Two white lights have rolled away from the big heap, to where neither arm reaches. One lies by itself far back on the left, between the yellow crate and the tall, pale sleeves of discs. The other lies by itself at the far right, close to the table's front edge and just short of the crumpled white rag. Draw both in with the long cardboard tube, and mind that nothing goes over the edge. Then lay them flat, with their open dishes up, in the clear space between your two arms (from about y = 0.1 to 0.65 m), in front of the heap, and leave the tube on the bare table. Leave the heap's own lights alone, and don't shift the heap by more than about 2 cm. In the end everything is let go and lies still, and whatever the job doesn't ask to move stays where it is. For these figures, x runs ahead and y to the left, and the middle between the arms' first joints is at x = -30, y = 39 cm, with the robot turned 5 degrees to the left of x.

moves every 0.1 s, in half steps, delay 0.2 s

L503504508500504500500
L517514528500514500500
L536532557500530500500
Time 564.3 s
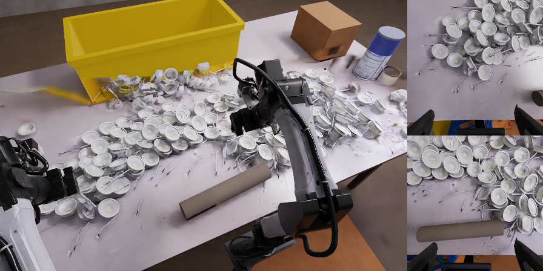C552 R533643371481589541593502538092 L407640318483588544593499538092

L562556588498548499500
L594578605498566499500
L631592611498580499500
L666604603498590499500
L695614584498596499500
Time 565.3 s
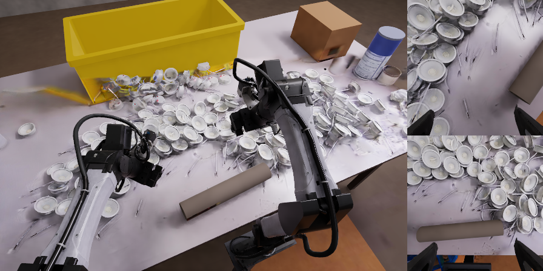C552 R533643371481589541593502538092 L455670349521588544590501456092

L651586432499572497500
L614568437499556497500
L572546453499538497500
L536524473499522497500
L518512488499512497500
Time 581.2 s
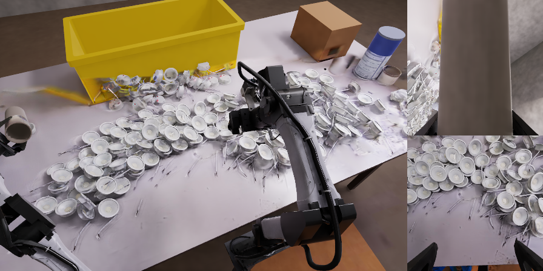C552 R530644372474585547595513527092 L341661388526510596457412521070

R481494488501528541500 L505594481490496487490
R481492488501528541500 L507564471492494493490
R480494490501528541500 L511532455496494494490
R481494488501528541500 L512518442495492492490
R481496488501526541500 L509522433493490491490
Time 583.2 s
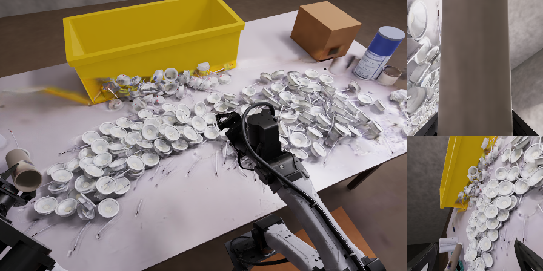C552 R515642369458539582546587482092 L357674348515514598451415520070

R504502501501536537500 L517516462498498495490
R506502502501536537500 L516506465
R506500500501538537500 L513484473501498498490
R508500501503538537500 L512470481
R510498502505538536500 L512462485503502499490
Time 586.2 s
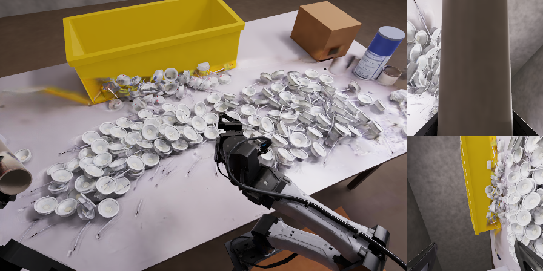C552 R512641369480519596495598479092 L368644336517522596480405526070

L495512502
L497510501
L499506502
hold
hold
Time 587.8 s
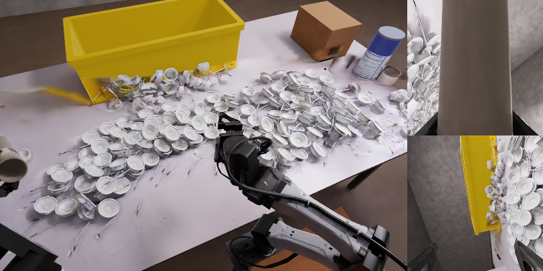C552 R512641369480519596495598479092 L356654349517517597459411523070

L493508529499498487490
L495504528498498489490
L496502526499498491490
L496502526501498492490
L496504526499498491490
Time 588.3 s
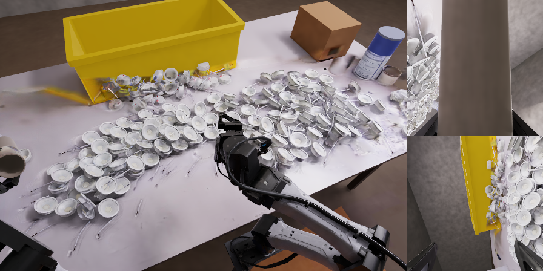C552 R512641369480519596495598479092 L353656352518515597453415522070

L500504523499498491490
L501502520
L504498517
L505498515
L505498515
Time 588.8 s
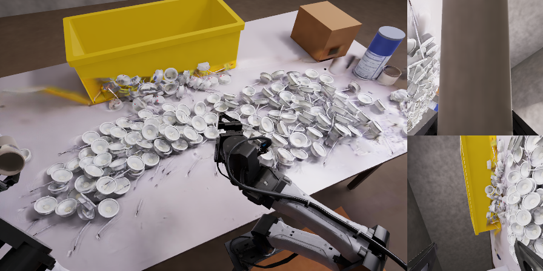C552 R512641369480519596495598479092 L352657354517514597450416521070

L505498515
L505500510
L502500507
hold
hold
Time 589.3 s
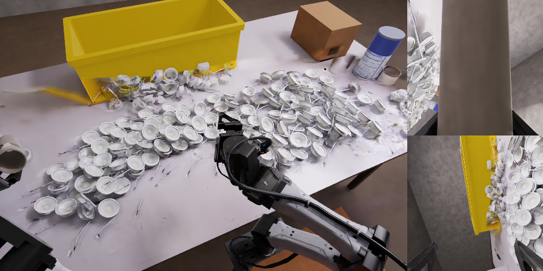C552 R512641369480519596495598479092 L353657356518514597449417521070

hold
hold
hold
L500514500
L499530502
L499546502
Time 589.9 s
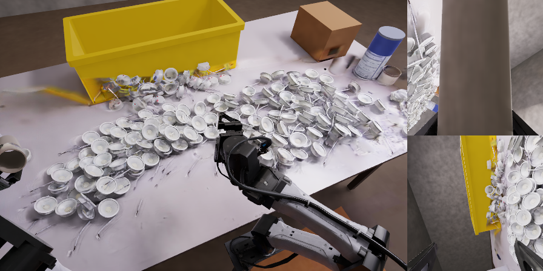C552 R512641369480519596495598479092 L352657356517514598449416521070

L503560499496502494490
L507572498495502492490
L508574497495502492490
L510572495497502492490
L510570495497504492490
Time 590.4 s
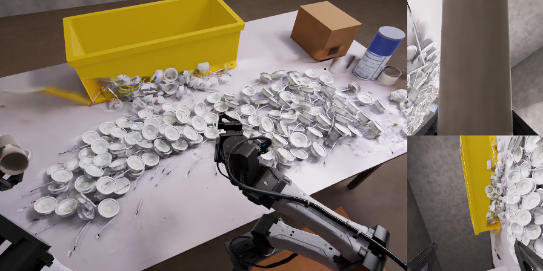C552 R512641369480519596495598479092 L351662357517513598452415520070

L514568491497502492490
L518566486497502492490
L520562482495502492490
L519560479495502492490
L522552470497502492490
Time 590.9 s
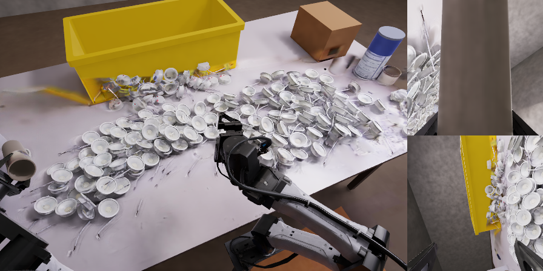C552 R512641369480519596495598479092 L351672357517513598452415520070

L525548463498500495490
L529540453495500492490
L529530443492498486490
L528522434492494482490
L527520431493492480490
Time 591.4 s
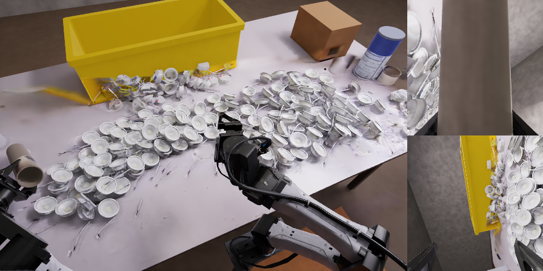C552 R512641369480519596495598479092 L354677355518513598456412520070

L525524435493492480490
L524526438493492480490
L525526441494492483490
L525524441494490483490
L521504450494492483490
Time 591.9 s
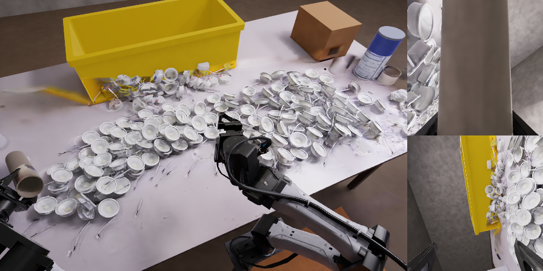C552 R512641369480519596495598479092 L358677346516513598455413519070

L517484462496492483490
L516466470497494486490
L516454474499496491490
L518440477501498498490
L515428478502498505490
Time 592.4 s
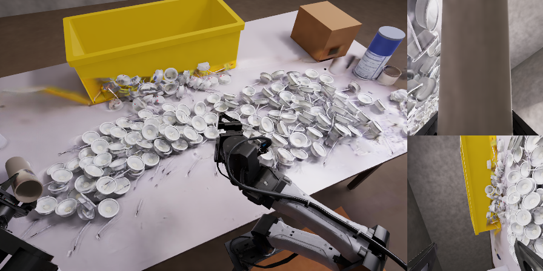C552 R512641369480519596495598479092 L361674341515514598451415519070

L518414477502502518490
L519400479501506530490
L519392479502508546490
L519390479504512555490
L518396477505512560490
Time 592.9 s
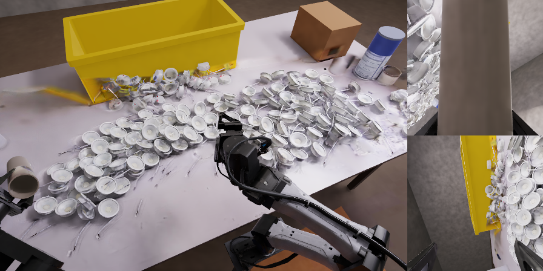C552 R512641369480519596495598479092 L365663339517518597448418524070

L515400478507514560490
L510426480506510550490
L504450484508506540490
L504474484507502526490
L506480485505500515490
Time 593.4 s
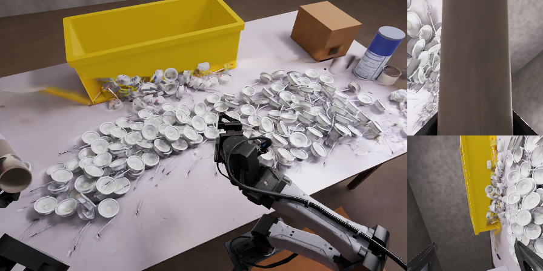C552 R512641369480519596495598479092 L367648338520523595471409528070

L507480483505500510490
L508480484505500508490
L508482486504500506490
L508490490
L506502496
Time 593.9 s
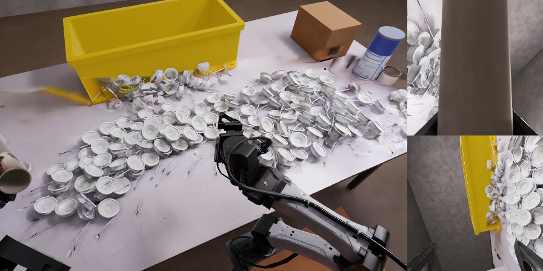C552 R512641369480519596495598479092 L367646337517523596479406527070

L505508498500502494490
L504510500500502494490
L503508499
L500506500
L500504500
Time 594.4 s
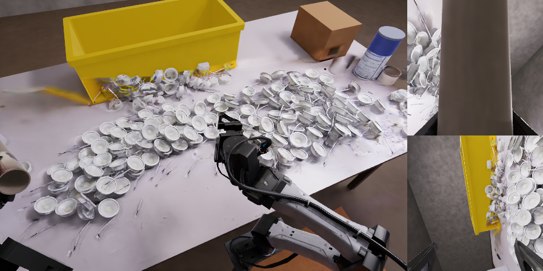C552 R512641369480519596495598479092 L367645336518522596480406526070

L500504500
L498504499
L497504501
hold
hold
hold
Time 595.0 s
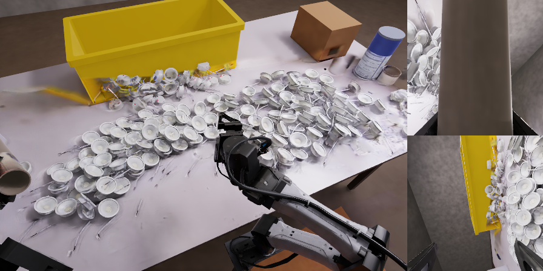C552 R512641369480519596495598479092 L368645336518522596479406526070

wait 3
L523502518500506500490
L549504534500512500490
L572502547501516498490
L565494538501512498490
L568484535502512501490
L572480536503512503490
L581484544503514503490
